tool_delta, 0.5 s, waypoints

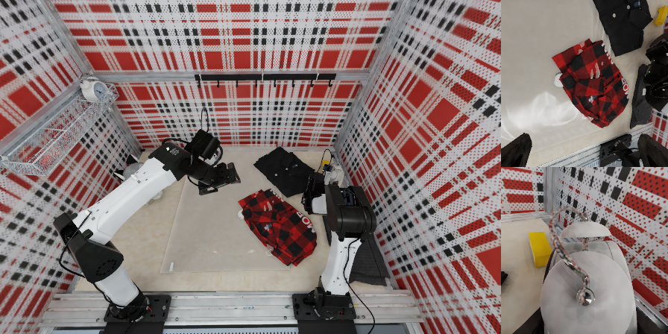R 377 722 524, 71 27 65, 70 -28 -66, 57. L -86 539 376, 44 86 25, 88 -47 6, 93. Camera 793, 0 76 65, 100 1 0

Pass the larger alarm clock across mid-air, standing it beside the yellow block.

R489498501501498499513 L500500501501501499501
